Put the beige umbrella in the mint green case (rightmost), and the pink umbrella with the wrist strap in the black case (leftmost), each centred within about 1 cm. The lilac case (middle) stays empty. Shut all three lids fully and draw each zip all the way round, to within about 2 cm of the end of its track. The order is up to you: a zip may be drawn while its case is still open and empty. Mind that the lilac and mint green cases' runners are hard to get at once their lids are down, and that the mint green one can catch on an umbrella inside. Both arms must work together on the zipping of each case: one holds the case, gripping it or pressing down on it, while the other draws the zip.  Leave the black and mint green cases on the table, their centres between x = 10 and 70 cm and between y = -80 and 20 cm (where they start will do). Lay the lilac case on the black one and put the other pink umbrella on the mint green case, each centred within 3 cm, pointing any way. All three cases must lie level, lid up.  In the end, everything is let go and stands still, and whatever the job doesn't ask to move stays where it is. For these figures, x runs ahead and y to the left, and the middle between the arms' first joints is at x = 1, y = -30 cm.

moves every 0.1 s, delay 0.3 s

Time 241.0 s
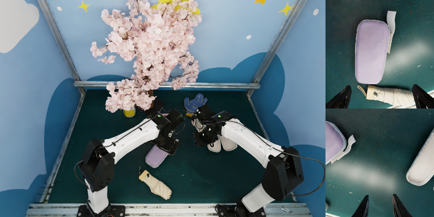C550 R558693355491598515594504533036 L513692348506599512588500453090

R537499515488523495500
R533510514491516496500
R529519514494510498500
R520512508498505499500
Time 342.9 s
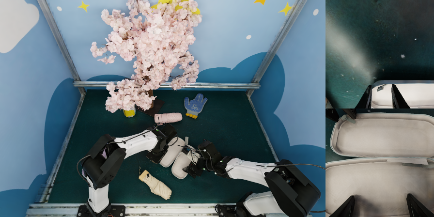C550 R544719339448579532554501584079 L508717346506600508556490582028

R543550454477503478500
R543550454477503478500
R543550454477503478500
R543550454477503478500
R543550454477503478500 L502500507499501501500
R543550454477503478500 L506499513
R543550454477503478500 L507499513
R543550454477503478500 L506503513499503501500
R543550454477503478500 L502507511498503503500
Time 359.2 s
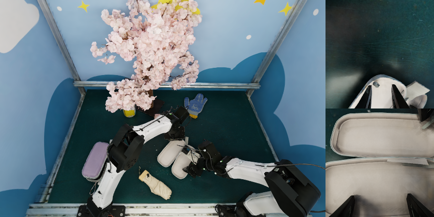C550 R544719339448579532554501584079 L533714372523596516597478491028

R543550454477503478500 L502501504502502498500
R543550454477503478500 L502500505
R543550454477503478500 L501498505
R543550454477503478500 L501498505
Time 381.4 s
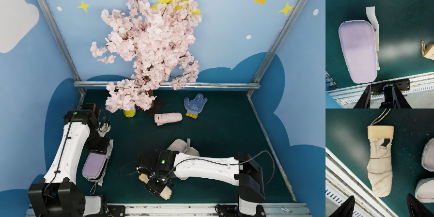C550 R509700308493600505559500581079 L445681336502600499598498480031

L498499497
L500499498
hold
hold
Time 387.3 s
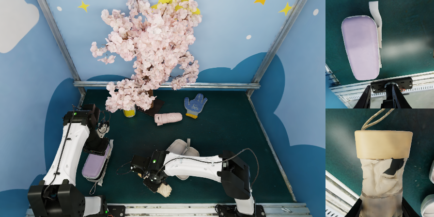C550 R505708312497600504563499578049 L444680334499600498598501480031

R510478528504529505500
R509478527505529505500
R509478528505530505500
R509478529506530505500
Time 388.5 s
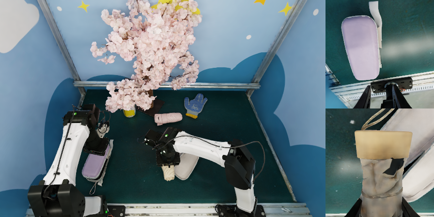C550 R518704333503600503600497506049 L444680334499600498598501480031

R515492531504530500500
R516497530504530499500
R516499529504530499500
R513503524504527499500
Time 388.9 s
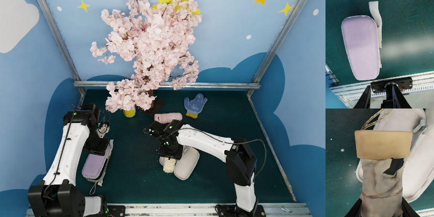C550 R522702341503600504597498477049 L444680334499600498598501480031

R510506520504524499500
R506503514504517499500
R502505511504510500500
R501506509505506500500
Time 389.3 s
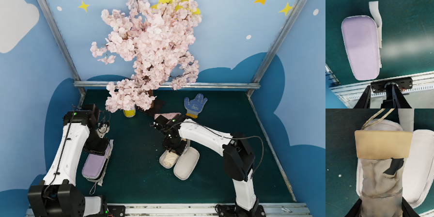C550 R527704348506600503586497449049 L444680334499600498598501480031

R501507509504504500500
R503509507504503499500
R503509507503502499500
R504509506503502499500
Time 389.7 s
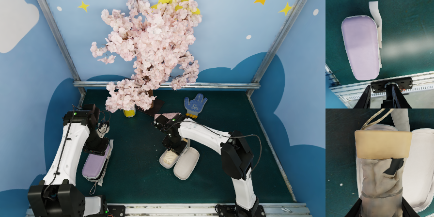C550 R527706350505600503582497443049 L444680334499600498598501480031

R504509506503502499500
R504508506503502499500
R503505506503502499500
R503502507503502499500
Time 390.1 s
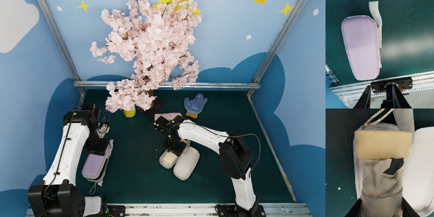C550 R527709350505600503582498443049 L444680334499600498598501480031

R503500506503502499500
R504500506503501499500
R504500505503501499500
R504500505503501498500
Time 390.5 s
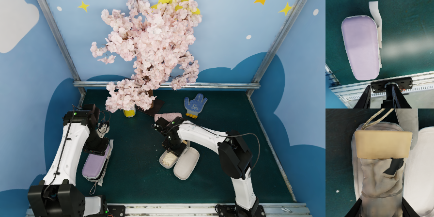C550 R527711350505600503582498443049 L444680334499600498598501480031

R504499505503501498500
R503498504
R502498503
R501498501
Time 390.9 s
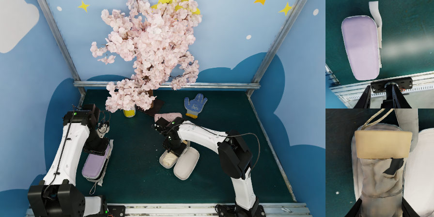C550 R527711351505600504582498442049 L444680334499600498598501480031

hold
hold
hold
hold
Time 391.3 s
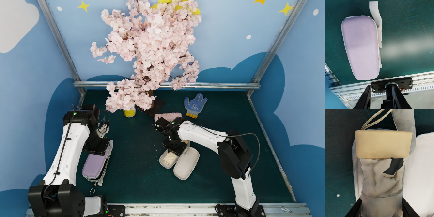C550 R528711351507600506581498442049 L444680334499600498598501480031

hold
R499498500
R499498500
R499498500
R499498500
R499498500
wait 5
R499504500
R499508500
R499512500
R500511499
R500512500
R500512500
R500514500
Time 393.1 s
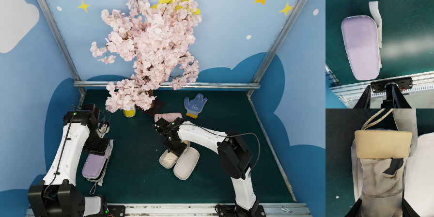C550 R528712352507600506581498442049 L444680334499600498598501480031

R500516499
R500516499
R501514499
R501512499
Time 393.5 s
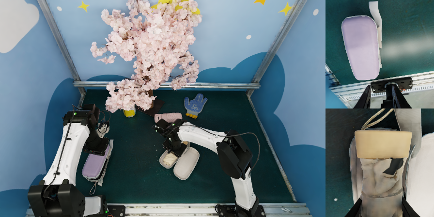C550 R528714352506600507581499442049 L444680334499600498598501480031

R501511499
R501510498
R502510498
R502510498
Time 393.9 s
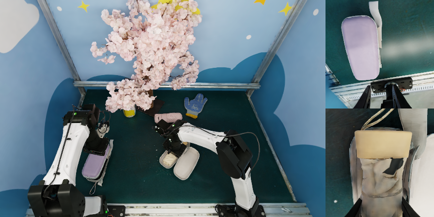C550 R527715352505600508581500442049 L444680334499600498598501480031

R502510498
R502509498
R502507498
R501503499
hold
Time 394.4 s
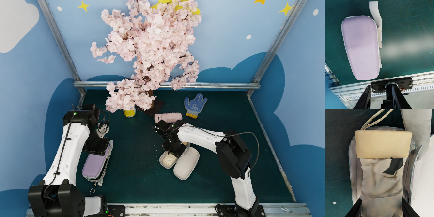C550 R527717352506600507581500442049 L444680334499600498598501480031

R500501499499500500514
R500500499499500500509
R500500499499500500505
hold
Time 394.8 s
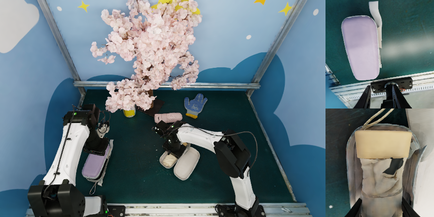C550 R528718352506600507581499442051 L444680334499600498598501480031

hold
hold
hold
hold
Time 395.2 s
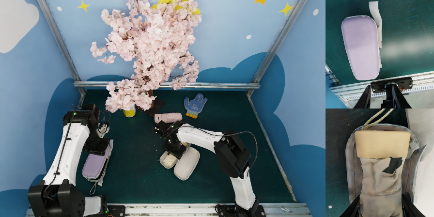C550 R528718351506600506581499442059 L444680334499600498598501480031

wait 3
R500485500
R500470500
R500460501
R506455498502498500500
R513453494503497500500
R521458490506493500494 L515500499
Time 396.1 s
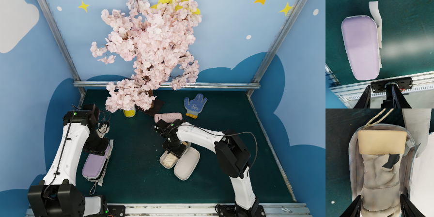C550 R527714352507600505581498442059 L444680334499600498598501480031

R524463491510490500494 L530500498
R528471491512487499493 L542500497
R521482495511490499500 L530500497500496500500
R520487497512488499490 L529500497500494500500
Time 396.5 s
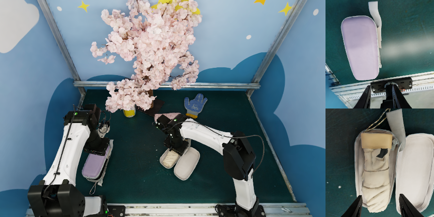C550 R530704349507600506583498444055 L446680334498600498598501479031

R522489497514487500492 L532500498500493500500
R526489496515486500500 L539500498500495500500
R527485496517485501493 L541500501501495499500
R527484497518483501494 L542499504502494499500
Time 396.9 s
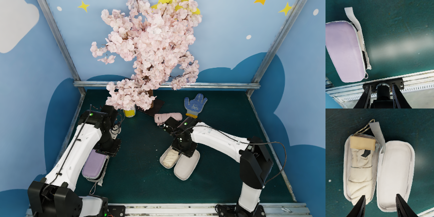C550 R538700345508599512588499452044 L458681333498600498597501477031

R523487499517485501500 L537499506502494499500
R523487499517484500492 L539501507503498494500
R524488499517484500494 L540503508503501490500
R523489499516485500495 L539503508503503488500
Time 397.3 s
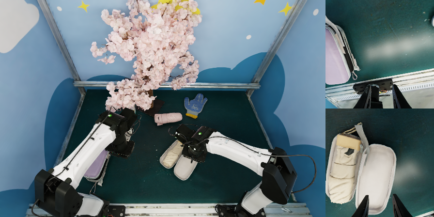C550 R549698339507597522594501465036 L471682332497600496597502475031

R524488498517485500491 L543507510503506486500
R524488499517485500494 L546509512503508484500
R524490499516486500500 L544510511502509485500
R526489498517485499492 L544514511502511484500
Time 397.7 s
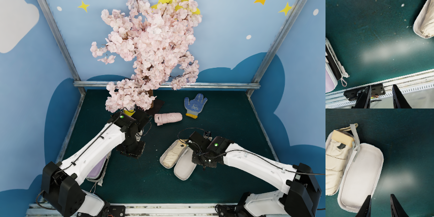C550 R558696334502594533598504482025 L483684333504600498596495472031

R527489497517484499494 L546516512502513483500
R524491497516485499494 L541514512502512484500
R525490497516485499492 L543513513503513483500
R523491497515485498494 L542512512504514482500
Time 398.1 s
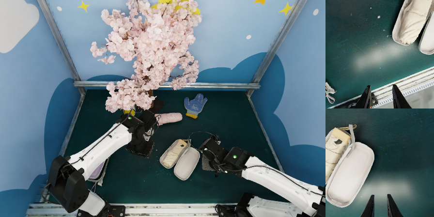C550 R567695331498591542600505495018 L494688336515599499593485465031

R523493496514485498500 L540511511503514483500
R513495497510488498500 L530507508503511487500
R509497497508489498495 L527504507503509488500
R506499497506489498495 L524503505503509489500
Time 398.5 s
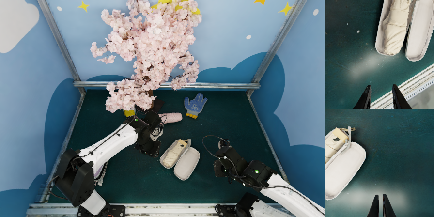C550 R577692328491583555600505509008 L505693339530595497585472455031

R508498497507490500500 L523504505502508490500
R506496498507491500500 L521505504501508491500
R503497498507491500500 L519504503501507492500
R501498499506491500500 L517503502501507492500
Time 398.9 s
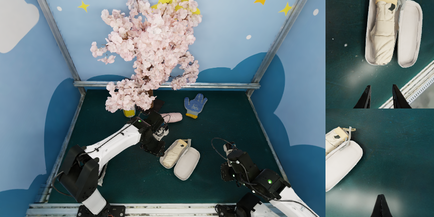C550 R581691326489581558599502516000 L510695341537593497580467450031

R502498500506493501500 L516503502501506493500
R502497500506493501500 L515503502501506493500
R501497501507493502500 L515503501501506493500
R498497502506494502500 L512502500501505494500
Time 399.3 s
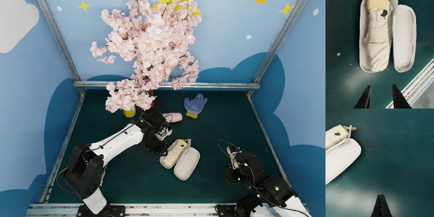C550 R584691324487579559598500521000 L514696342541591496576463446031

R495497503506495501500 L509501499501504495500
R493497504505495501500 L507500499501504496500
R494496505506496502500 L506500499501503497500
R496496506506498502500 L506499499500503497500
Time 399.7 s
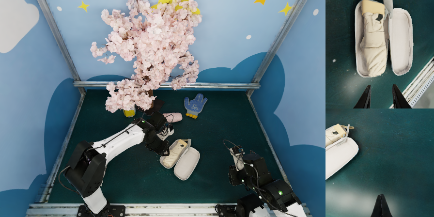C550 R587691323486579560597499523000 L517697343544589495573461444031

R496496506506498502500 L506499499500503497500
R496495506505499502500 L505500499500503498500
R497495506505499502500 L504500500
R498495505504500502500 L502499500
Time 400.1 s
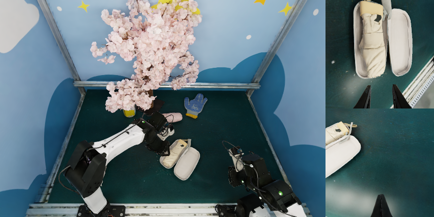C550 R586691323485578560597499526000 L517697343545589495572460443031

R499497503
R499499502 L501498501
hold
hold
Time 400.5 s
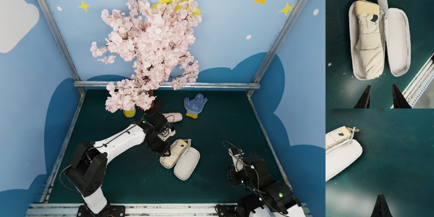C550 R585690324483576563596499527000 L518698343546588494570459442031

L500498501
hold
hold
hold
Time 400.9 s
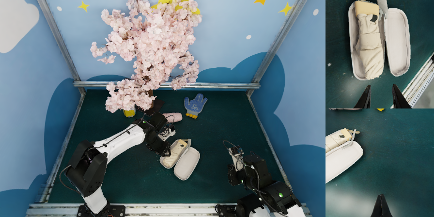C550 R585690325482575564596500527000 L518698343546588494570459442031

hold
L514503497504499503500
L527507493507498507500
L538511491510497510500
L529511498509495509500
L526511503511492510500
L526511504512491511500
L533512502514491512500
